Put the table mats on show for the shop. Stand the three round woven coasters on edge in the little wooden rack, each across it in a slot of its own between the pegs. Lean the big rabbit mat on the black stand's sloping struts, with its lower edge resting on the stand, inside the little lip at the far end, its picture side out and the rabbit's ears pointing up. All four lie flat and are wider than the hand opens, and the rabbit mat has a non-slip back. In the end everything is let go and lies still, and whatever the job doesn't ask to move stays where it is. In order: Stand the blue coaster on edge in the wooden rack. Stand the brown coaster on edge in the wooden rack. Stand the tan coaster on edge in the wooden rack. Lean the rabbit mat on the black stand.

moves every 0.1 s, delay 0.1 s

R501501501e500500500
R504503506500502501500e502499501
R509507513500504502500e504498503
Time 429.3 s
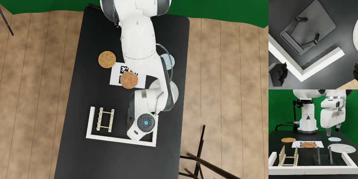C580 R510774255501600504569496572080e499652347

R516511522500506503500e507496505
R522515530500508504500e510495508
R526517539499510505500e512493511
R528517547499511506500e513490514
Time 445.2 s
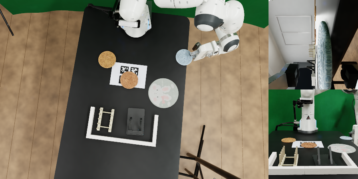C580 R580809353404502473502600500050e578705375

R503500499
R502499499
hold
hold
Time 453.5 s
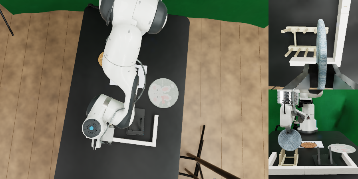C580 R456772250498600502487501401006e497657341

R497501496498502498495
R497501496498502498495
R497501497499502498495
R496501497
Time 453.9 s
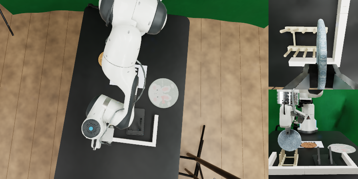C580 R456772249499600501487501401006e497657341

R497501498
R499501499
hold
hold
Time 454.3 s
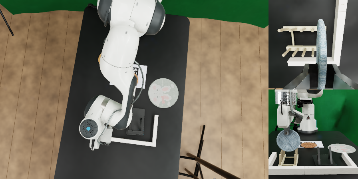C580 R455772249500600500485500401006e496658340

hold
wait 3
R499503500
R499507500
R498514500
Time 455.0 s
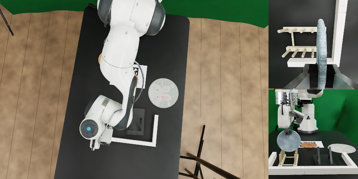C580 R455773249500600501486501401006e496658340

R497521499
R496526498502500500495
R497526497
R497523495503500500495
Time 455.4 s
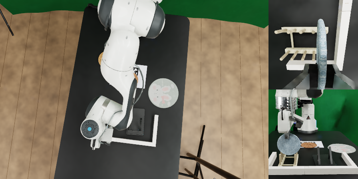C580 R455778249500600502485502401006e496660338

R497517494
R497513494503500499495
R498510495503500499495
R498508496504500499495
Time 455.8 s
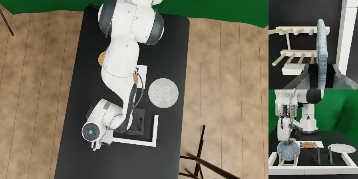C580 R455784248500600505486504401006e496664334

R499508497504500499495
R499508497505500499495
R499508497505500499495
R498505498504500499495
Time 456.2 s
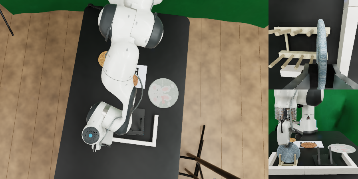C580 R455786247501600508486508401006e495667332

R498503498
R498501499
hold
R499498501
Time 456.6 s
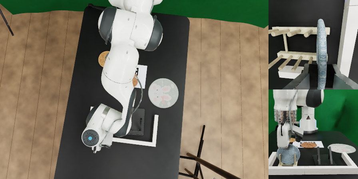C580 R454787246501600510486510401006e495669330

R499498501
R499499501
hold
hold
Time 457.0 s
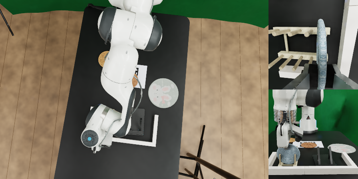C580 R454787246502599510486511402006e495669330

hold
R500499501500500501514
R500499501500500501507
hold
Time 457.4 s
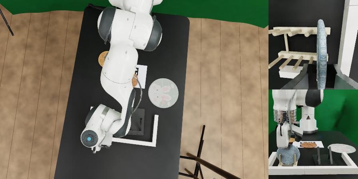C580 R454787246502599511486511402012e494669330

hold
hold
hold
hold
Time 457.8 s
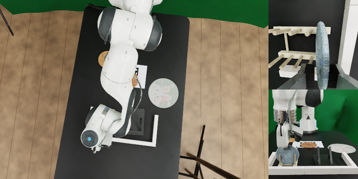C580 R454787247501599511486511402013e494669330

R500496500
R500492500
R500480499
R501469498
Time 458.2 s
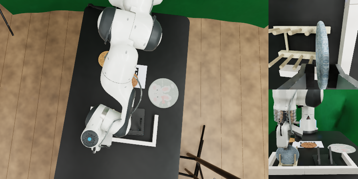C580 R454787246501599511486511402013e494668331

R501453499
R501442501
R500436503
R501434504
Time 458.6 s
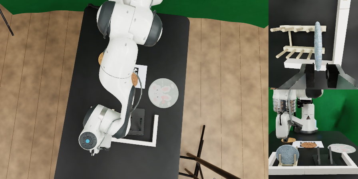C580 R454778245501599510486510401013e494665333

R502447505
R503460505
R503479504
R503492504
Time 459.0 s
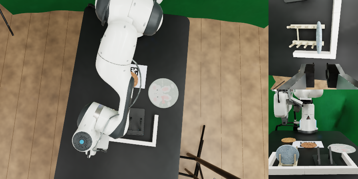C580 R453759245502600510486510401013e494657340

R502500503
R502501503
R502501503
R502501503
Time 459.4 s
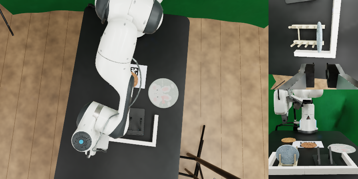C580 R454758245502600510486510401013e494657341

R502501502
R502502502
R501502501
R500502501
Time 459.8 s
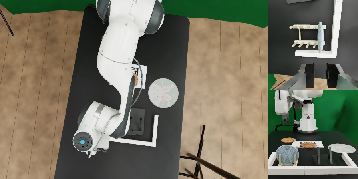C580 R454758246501599511486511402013e495657341

hold
hold
hold
hold
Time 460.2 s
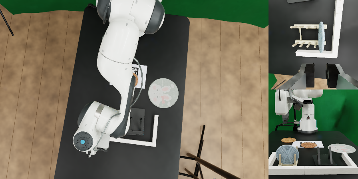C580 R454758246501599511486511402013e495657341

hold
R502501499e500500500
R505504500499497498500e501500500
R512508501498494497500e502499501
R520514502497489495500e504498502
R528519504496484494500e506497503
R535523508495480492500e507496505
R540525512495477491500e508494507
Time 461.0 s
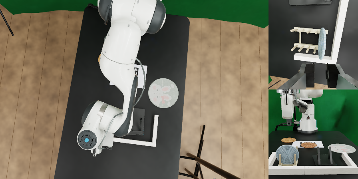C580 R459762247503599510496510401013e497657341

R544527516494475491500e508492509
R547527521493473491500e509490511
R549526527492471491500e510488514
R550525533492469491500e510486516
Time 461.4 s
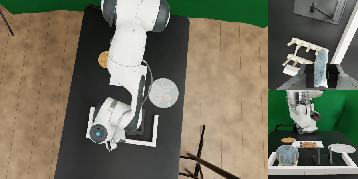C580 R471772250507599507522506403013e500656341

R550523539492468492500e510485519
R548521544492467493500e509484520
R545520548491467495500e508483522
R542518552491467496500e508483522
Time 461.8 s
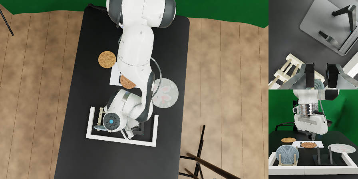C580 R483782258511599505548499412013e504655343

R538516556492467497500e507483523
R533514559493467498500e507483523
R528512560493468500500e506484523
R522509561493469501500e505484523
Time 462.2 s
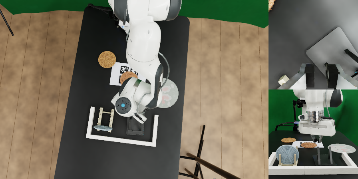C580 R495791275512599503577493437013e508653346

R518506560494470502500e504485523
R513503559495471503500e503485522
R509501556496472503500e502486522
R506498552496474503500e501486521
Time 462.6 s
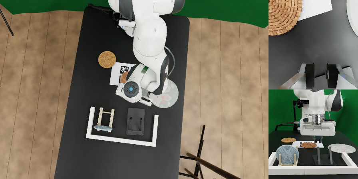C580 R500797291507600502593494463013e511651349

R504496548497476503500e500487520
R503494542497479503500e499488519
R502493535497483503500e499488518
R502492527497486502500e498489517
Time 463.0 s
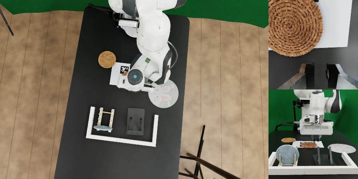C580 R500799305502600502599499485013e512650352

R503491519498490501500e497490515
R503490512498494500500e495491513
R504490506498496499500
R503490504498497499500
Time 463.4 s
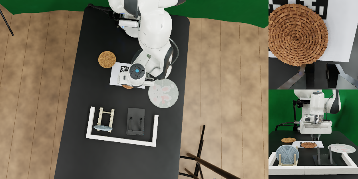C580 R499799310499600502600501493013e513649353

R503490503498497499500
R503491503498497499500
R503492503498497499500
R502494503
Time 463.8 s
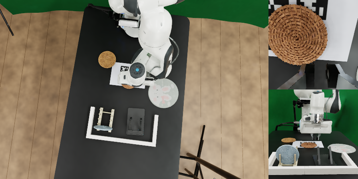C580 R500799310499600502600501494013e513648354

R501496502
hold
R498501499
R498502498
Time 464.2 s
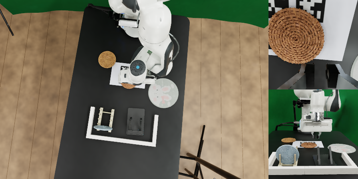C580 R501796311500600500600500496013e512647356

R498503498
R498503498
R499502498
R500502498
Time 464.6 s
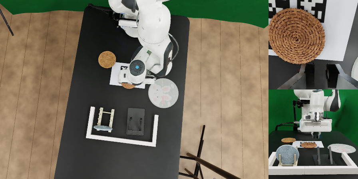C580 R500796311500600500600500496013e511647356

R500502498
R500502498
R500502498
R500510503501501502522
R500517509501501504522
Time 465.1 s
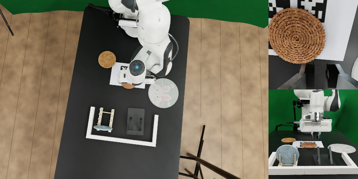C580 R500796311500600500600500496013e511647356

R500524513501501506511
R499527515501501507500
R498527515501501506500
R497523513501502505500
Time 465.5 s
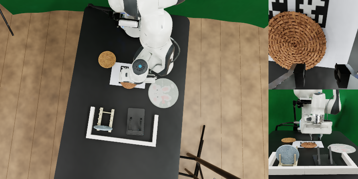C580 R501801313495600500600505497034e513650352

R497517509500502504500
R497513504500502502500
R498511501
R499512500
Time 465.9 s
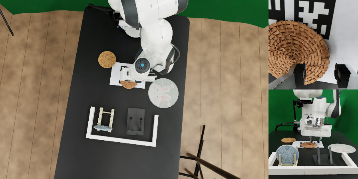C580 R500806316492600500600508498034e513654346

R498509500
R498510501
R498510501
R499509501
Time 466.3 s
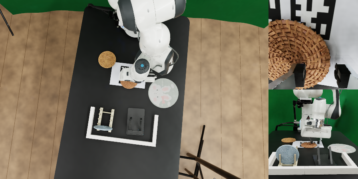C580 R500807316492600500600508496034e511656343

R499509501
R499507501
R498506502
R498505502
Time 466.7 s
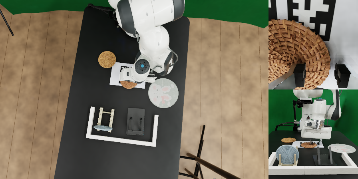C580 R500809316492600500600508496034e511657342

R498504502
R498504501
R499503501
R499503501
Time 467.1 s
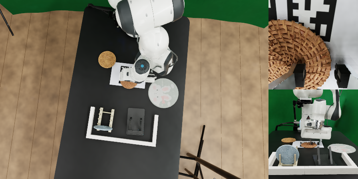C580 R500809316492600500600508496034e510657341

R499503501
R499503501
R499502501
R499502501
